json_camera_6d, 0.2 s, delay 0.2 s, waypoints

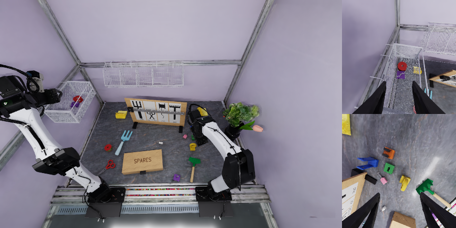R 173 152 846, 11 44 89, 36 82 -44, 78. L -593 -102 667, -15 -34 93, 98 -14 11, 50. Camera 886, -1 -63 -77
{"right": {"position": [0.173, 0.152, 0.846], "rotation": [0.926, -0.370, 0.071, 0.362, 0.820, -0.443], "gripper": 0.078}, "left": {"position": [-0.593, -0.102, 0.667], "rotation": [-0.089, -0.930, -0.356, 0.984, -0.137, 0.113], "gripper": 0.050}}

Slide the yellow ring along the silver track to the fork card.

{"right": {"position": [0.154, 0.175, 0.857], "rotation": [0.998, -0.063, 0.021, 0.062, 0.792, -0.608], "gripper": 0.078}, "left": {"position": [-0.593, -0.101, 0.667], "rotation": [-0.087, -0.929, -0.359, 0.984, -0.136, 0.113], "gripper": 0.049}}
